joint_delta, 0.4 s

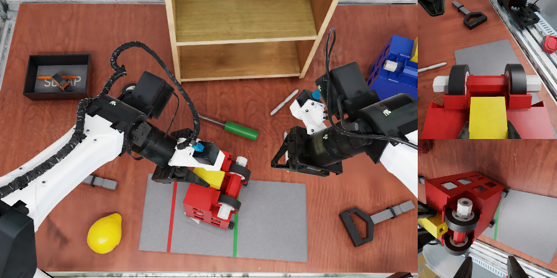R joints 23 84 72 -65 -27 28, 245 -119 181, 0 50 -86, -3 -86 -50, 34. L joints -29 99 70 -49 52 75, 234 24 146, -27 -75 -61, -94 34 0, 30. Camera 22 22 855, 37 0 -93, 0 -100 0

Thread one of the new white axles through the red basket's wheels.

R574412343692736560500 L501502501494493500470
